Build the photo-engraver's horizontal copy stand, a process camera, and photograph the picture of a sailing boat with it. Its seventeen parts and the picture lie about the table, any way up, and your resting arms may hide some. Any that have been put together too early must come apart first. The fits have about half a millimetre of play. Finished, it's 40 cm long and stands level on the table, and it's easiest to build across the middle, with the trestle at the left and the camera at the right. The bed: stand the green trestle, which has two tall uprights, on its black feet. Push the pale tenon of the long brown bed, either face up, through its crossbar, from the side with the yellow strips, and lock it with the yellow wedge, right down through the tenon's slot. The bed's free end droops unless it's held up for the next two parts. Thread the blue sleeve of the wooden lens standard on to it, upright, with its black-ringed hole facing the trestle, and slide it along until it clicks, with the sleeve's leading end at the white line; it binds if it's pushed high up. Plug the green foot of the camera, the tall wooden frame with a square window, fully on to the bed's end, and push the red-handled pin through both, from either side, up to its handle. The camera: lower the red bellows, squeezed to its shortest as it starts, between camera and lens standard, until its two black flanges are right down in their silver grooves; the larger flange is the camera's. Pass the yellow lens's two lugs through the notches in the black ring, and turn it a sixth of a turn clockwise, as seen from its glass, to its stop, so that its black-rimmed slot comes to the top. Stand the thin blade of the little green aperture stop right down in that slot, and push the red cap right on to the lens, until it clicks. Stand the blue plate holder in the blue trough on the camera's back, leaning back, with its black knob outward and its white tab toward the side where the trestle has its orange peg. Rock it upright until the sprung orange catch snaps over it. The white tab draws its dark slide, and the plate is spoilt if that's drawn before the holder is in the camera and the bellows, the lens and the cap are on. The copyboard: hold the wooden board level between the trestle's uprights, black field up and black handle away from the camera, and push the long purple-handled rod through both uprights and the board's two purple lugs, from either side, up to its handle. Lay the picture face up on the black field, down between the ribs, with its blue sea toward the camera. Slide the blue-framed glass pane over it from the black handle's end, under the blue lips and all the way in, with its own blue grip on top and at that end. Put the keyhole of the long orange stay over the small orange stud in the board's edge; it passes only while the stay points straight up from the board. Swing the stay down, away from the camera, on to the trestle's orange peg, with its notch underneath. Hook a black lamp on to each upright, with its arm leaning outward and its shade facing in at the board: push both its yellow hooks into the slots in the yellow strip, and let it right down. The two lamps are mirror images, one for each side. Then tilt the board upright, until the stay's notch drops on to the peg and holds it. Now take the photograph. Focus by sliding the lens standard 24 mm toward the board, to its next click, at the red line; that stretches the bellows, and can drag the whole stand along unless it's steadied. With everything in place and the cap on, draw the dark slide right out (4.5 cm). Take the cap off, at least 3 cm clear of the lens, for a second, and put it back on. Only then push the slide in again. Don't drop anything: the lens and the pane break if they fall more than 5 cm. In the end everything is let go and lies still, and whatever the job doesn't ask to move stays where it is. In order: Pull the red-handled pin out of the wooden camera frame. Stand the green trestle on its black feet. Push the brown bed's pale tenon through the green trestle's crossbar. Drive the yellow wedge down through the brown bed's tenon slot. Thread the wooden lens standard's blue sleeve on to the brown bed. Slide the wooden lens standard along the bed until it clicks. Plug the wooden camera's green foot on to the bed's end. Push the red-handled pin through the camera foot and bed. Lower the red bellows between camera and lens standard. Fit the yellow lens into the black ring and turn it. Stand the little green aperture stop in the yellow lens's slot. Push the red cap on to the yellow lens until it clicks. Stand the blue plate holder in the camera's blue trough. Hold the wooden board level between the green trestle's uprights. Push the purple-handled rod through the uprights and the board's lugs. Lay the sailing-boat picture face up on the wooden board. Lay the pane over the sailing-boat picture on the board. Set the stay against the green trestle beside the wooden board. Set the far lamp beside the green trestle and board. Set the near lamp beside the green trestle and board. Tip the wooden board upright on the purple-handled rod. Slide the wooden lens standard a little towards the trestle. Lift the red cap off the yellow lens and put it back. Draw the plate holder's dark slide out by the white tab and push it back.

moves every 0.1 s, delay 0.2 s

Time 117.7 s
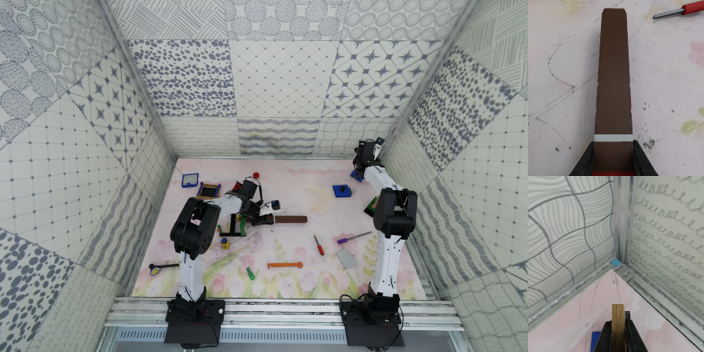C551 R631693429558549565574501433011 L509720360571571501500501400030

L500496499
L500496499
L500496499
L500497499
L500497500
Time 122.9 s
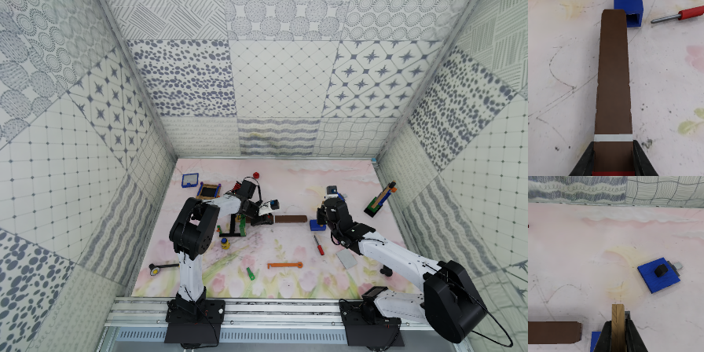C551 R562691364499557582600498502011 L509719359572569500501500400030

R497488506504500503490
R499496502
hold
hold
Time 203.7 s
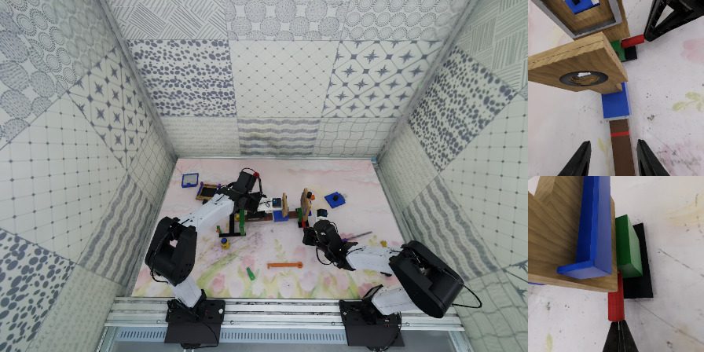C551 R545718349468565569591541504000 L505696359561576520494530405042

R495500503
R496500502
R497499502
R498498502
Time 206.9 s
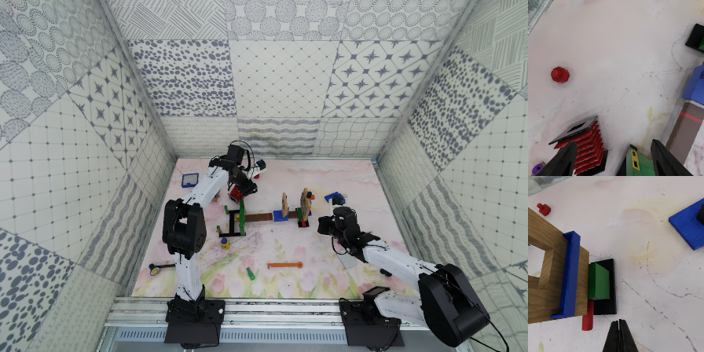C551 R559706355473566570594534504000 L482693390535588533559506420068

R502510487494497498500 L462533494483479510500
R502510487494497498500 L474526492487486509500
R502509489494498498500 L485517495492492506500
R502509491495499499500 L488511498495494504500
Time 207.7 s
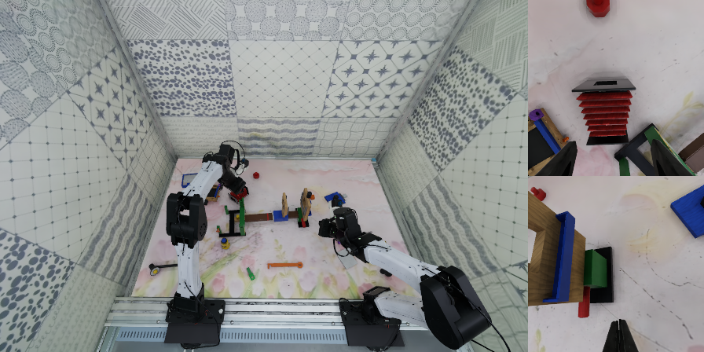C551 R560708352472570565594533505000 L468701391519595524578500438068

R501502498 L493508501497497503500
R501502499 L495505500498498502500
R501502499 L498502499
hold
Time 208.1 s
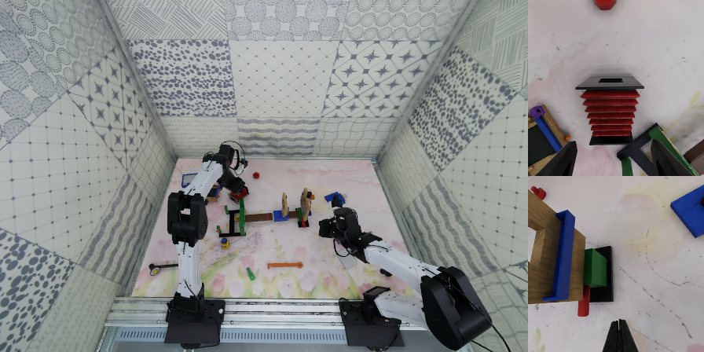C551 R560708352472570565594533505000 L466703392516596522580501440068

hold
hold
hold
hold
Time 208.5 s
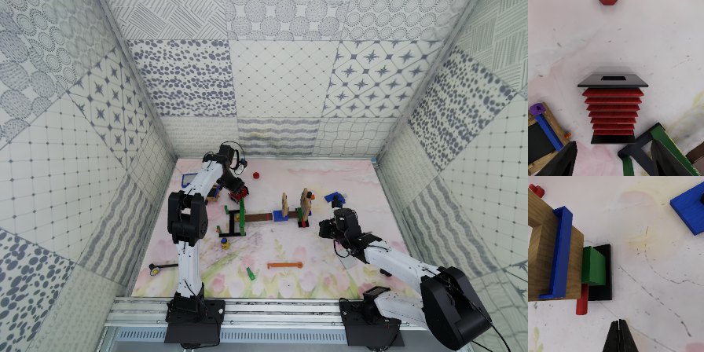C551 R560709351472571565594533505000 L466704392515596522580501440068

L503509506502501499500
L504518511503501499500
L504519511
L504526508
L504527506
L505525504
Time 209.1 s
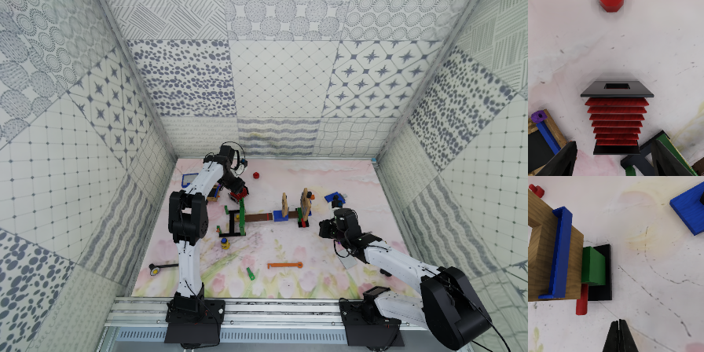C551 R560709351472571565594533505000 L467707394516596525580502440068

L505521504
L504518502499500500500
L504516501
L504517499
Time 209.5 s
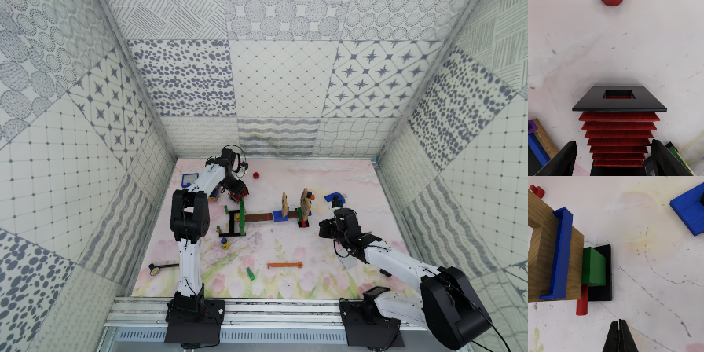C551 R560709351472570565594533505000 L467712395516596525580502440068

L503517499498500500500
L503518499
L503518499
L503514499
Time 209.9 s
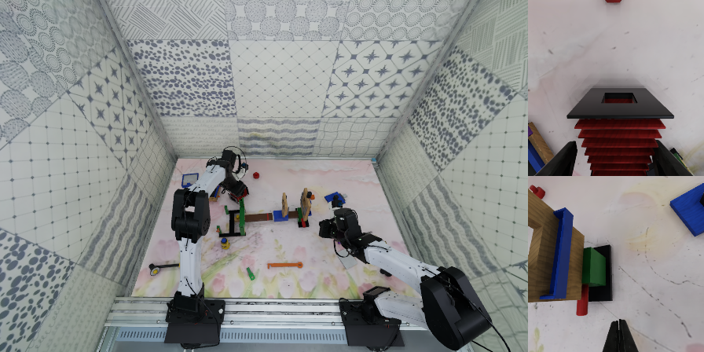C551 R560709351472570565594533505000 L467714395516596524581501441068

L502511499
L502510498
L502509498
L503509498
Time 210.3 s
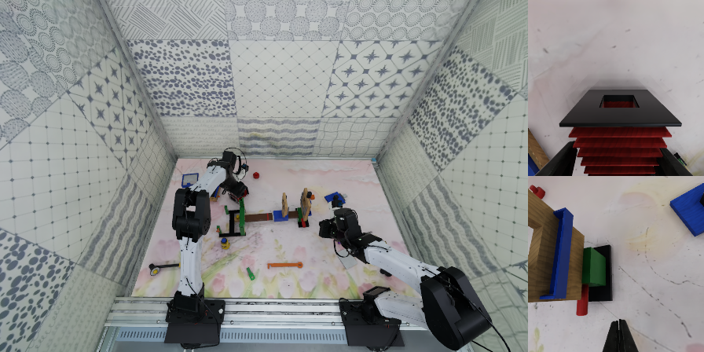C551 R560709351472570565594533505000 L467716396516596524581501441068

L502509498
L502508498
L502506498
L502502499
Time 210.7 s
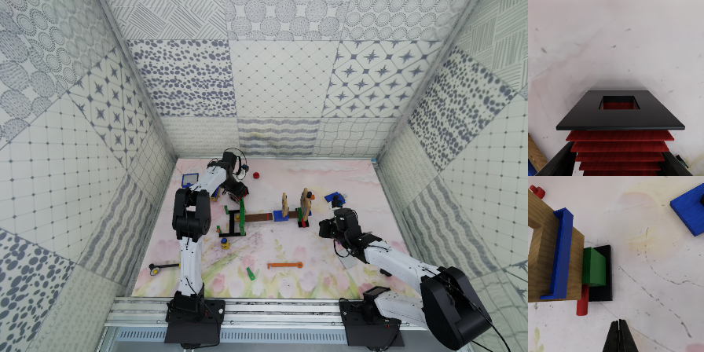C551 R560709351472570565594533505000 L467717395516596523581501441068

hold
L502499500
L501499499500501500460
L501499499500501500460
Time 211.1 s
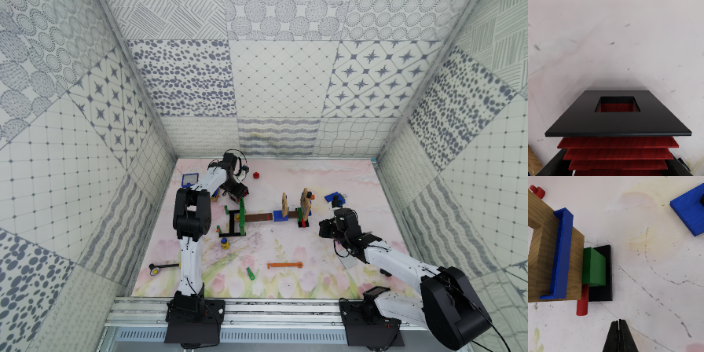C551 R560709351472570565594533505000 L468718395516596523581501441068

L500500499500500500460
L500500500500500500460
L500500499500500500460
L500499499
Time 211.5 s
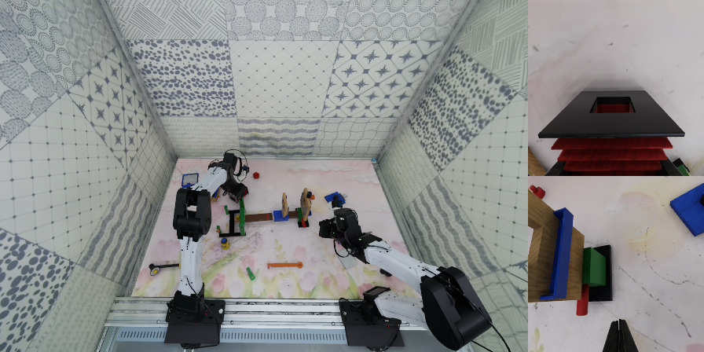C551 R560709351472570565594533505000 L468718395516596523581501441057

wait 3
R504504488498500497500 L499492494497500501490
R507508475496500495500 L498483490495500501490
R523506466494496484500 L498461496499502503490
R538503463492493473500 L498440505504503504490
R546489474496487466500 L510431529521512510490
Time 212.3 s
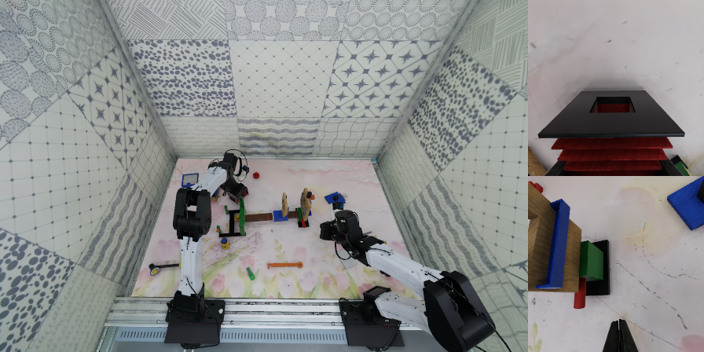C551 R562709347473572564595530505000 L467717393515597518580499441057

R547478483498482463500 L520431545535520516490
R523457505512473472500 L531437545540525521490
R497445520523466481500 L538435546544526523490
R483443521529462484500 L539429542546524524490
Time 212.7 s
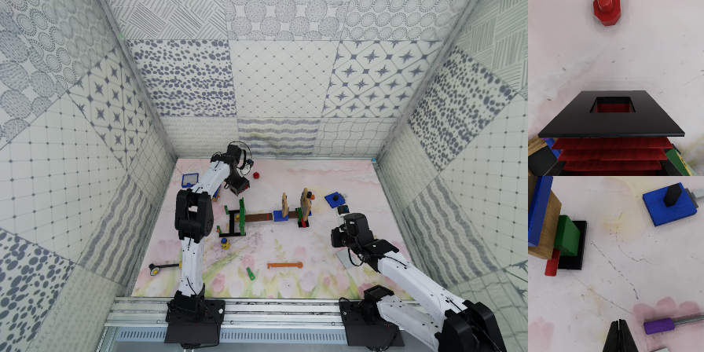C551 R574702343486576563598502519000 L473705400508593535569520430057

R476441521532461485500 L538421540548521524490
R477435519535463485500 L539409533551517524490
R479430518537465485500 L541399528553514523490
R483435513534471486500 L541390515554509521490
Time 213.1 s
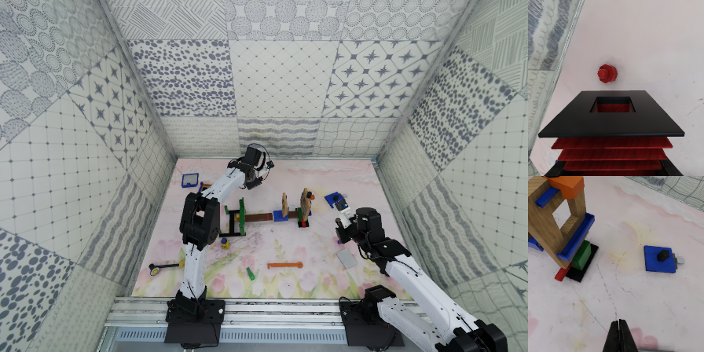C551 R571688348473561574585478548000 L489697406502578563538557428057

R485441509530477487500 L540383506554506519490
R488455505523484491500 L534380492552500515490
R492465504516489495500 L528379481550496511490
R495475503510494498500 L525391467546494506490
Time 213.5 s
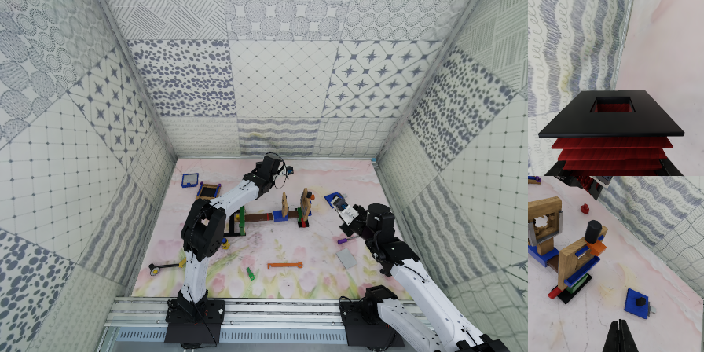C551 R567674351462544581567453557000 L506681405502547588509588453057

R496480502507496500500 L523403456541494501490
R495482501505497501500 L525432449533497496490
R496483501505498501500 L527455446526500493490
R496484502504498502500 L524473444521502492490
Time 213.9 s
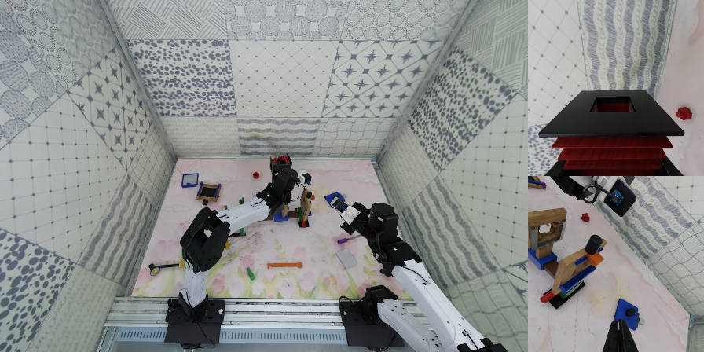C551 R567672352460541582564448557000 L519666391503517598496598483057

R496484502504498502500 L521481442518503491490
R497486501503498502500 L513485450515502490490
R498492501 L508487459513501488490
R499497500 L500491479509499489490
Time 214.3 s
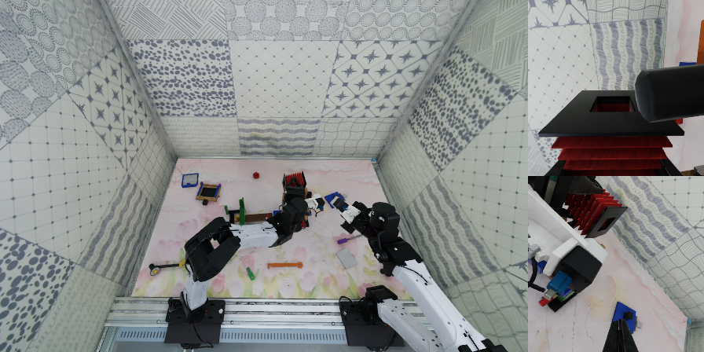C551 R566669352458538583563447556000 L530673370511508599490599493057

L497499493506498492490
L496494502505497492490
L497490504504498493490
L497484504504498493490
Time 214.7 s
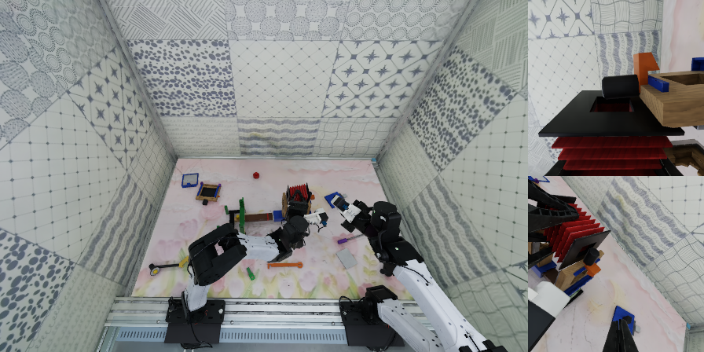C551 R566668352457537582563447557000 L531677364514504599491600497057

L497483504504498493490
L497483504504498493490
L497483504504498493490
L498485503504498494490
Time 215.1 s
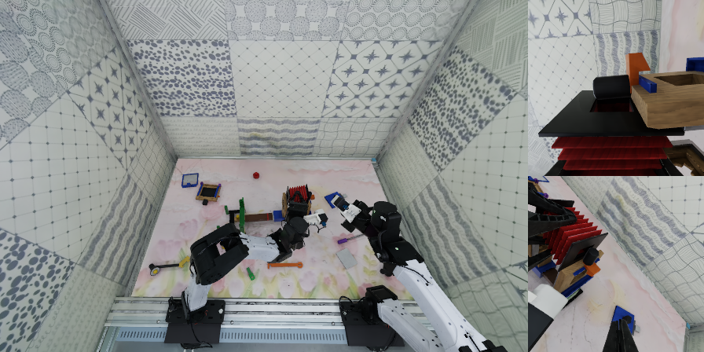C551 R566668352457537582563447557000 L531677364514504599492600497057

L499487503503499495490
L500490502502499496490
L500492502
L501494502
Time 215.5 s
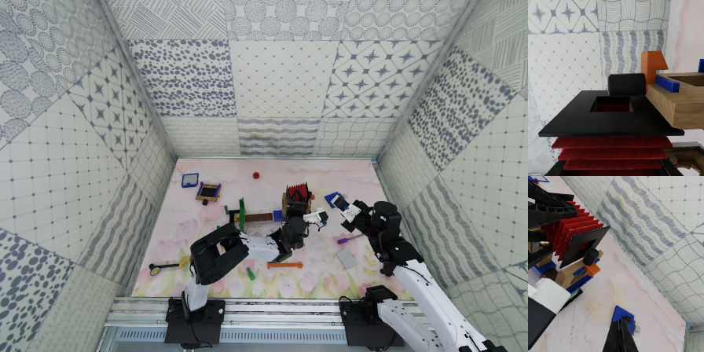C551 R566668352457537582563447557000 L531675364513501599497600500057

L501495502
L500497502
hold
hold
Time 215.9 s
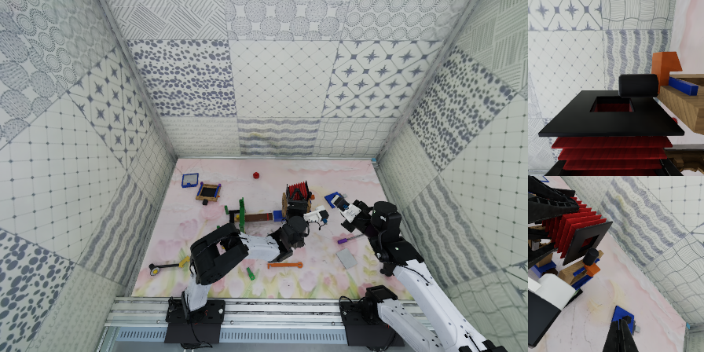C551 R566668352457537582563447557000 L531673365512500599498600501057

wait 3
L501501499
L502502499
L503504499
L503505499
L504507499
L505509499
L505511499
L504513499
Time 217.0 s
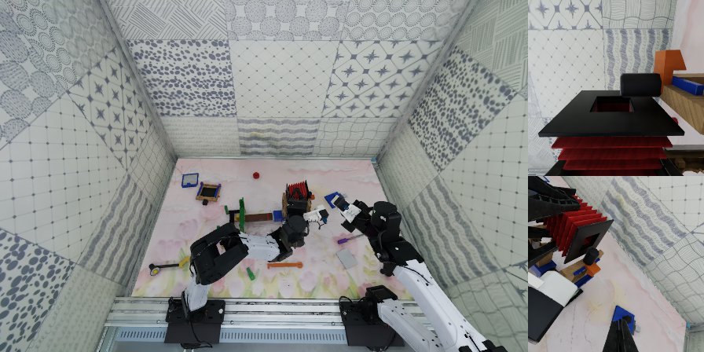C551 R566668352457538582563447557000 L531674365511500599498600501057

L503510499
L503507498
L502506498
L502506498
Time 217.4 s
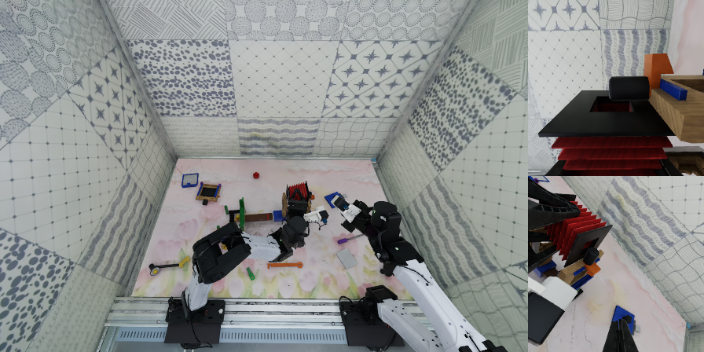C551 R566668352457538582563447557000 L531675365511500599498600500057

L502506498
L503507498
L502506499
L501505499
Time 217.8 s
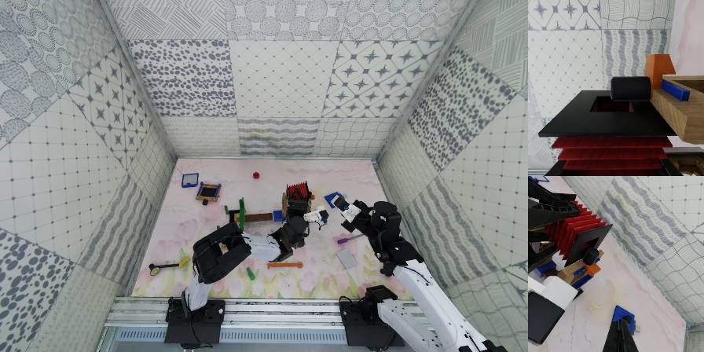C551 R566668352457538582563447557000 L531676365511499599498600501057

L500502499
hold
hold
hold
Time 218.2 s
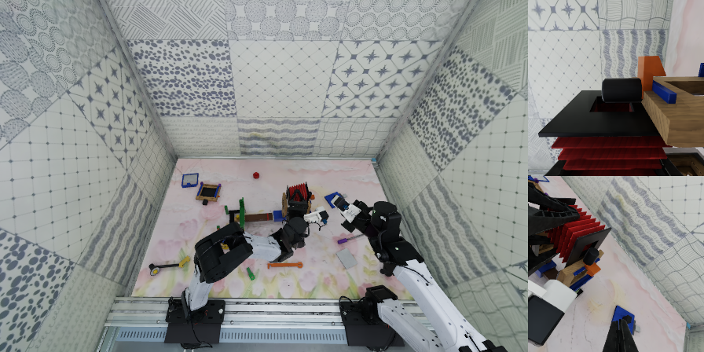C551 R566668352457538582563447557000 L531677365511500599498600501057

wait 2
L500502498
L500502498
L501503497
L500504498
L500505498
L500506499
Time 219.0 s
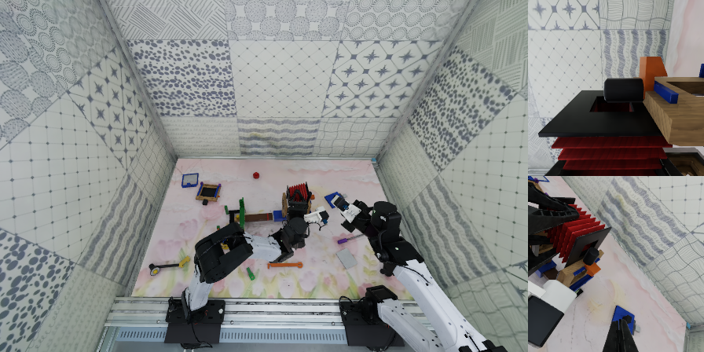C551 R566668352457538582563447557000 L531676365511499599499600501057

L500507499
L500507499
L500507499
L500507499
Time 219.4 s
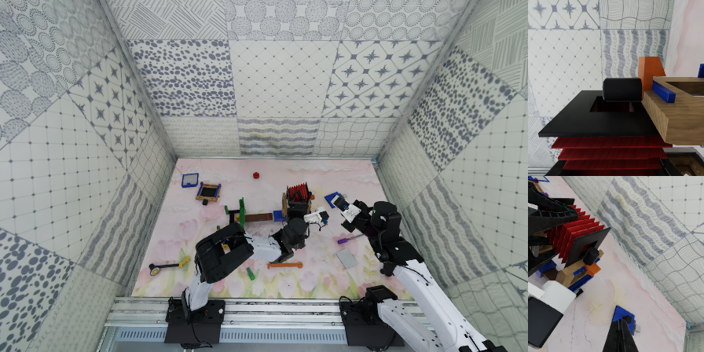C551 R566668352457538582563447557000 L531677365511499599499600501057

L500507499
L500508499
L500509499
L500508499
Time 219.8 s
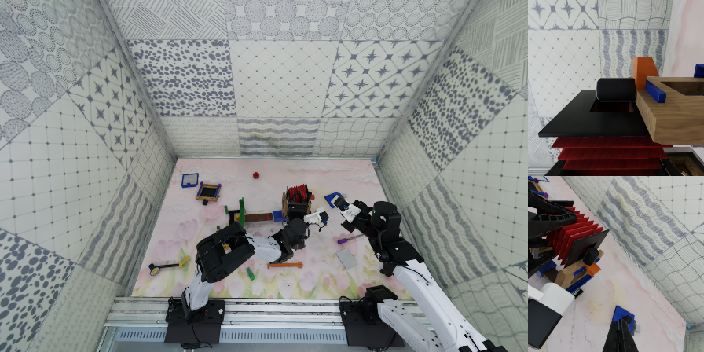C551 R566668352457538582563447557000 L531678365511499599499600501057

L500506499
L500504499
L500504499
L500504499
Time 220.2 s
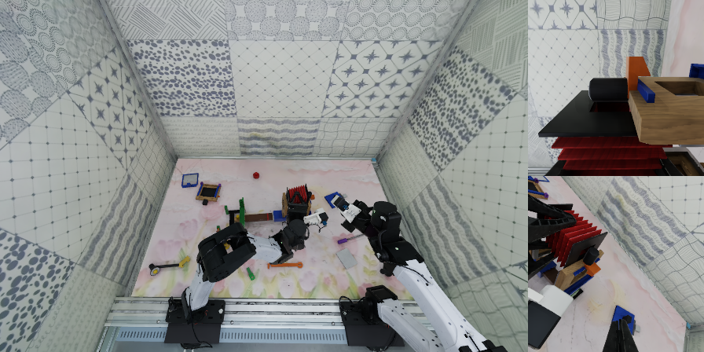C551 R566668352457538582563447557000 L531679365511499599499600501057

L500504499
L500504499
L500504500
L500503500
